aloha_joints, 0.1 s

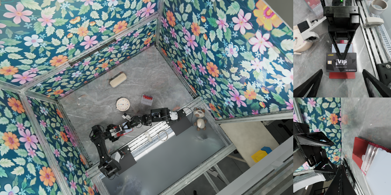R joints 64 117 42 64 -18 85, 172 153 81, 13 97 -21, -3 -20 -98, 1. L joints 2 77 46 -66 41 102, 177 201 104, -8 -65 -76, -99 14 -1, 95. Camera 51 -19 1388, 18 -12 -98, -54 -84 0
[0.037, 1.337, 0.801, -1.160, 0.710, 1.786, 0.99, 1.112, 2.041, 0.727, 1.109, -0.322, 1.486, 0.01]

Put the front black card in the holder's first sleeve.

[0.038, 1.342, 0.792, -1.139, 0.708, 1.781, 1.00, 1.112, 2.041, 0.727, 1.109, -0.322, 1.486, 0.00]
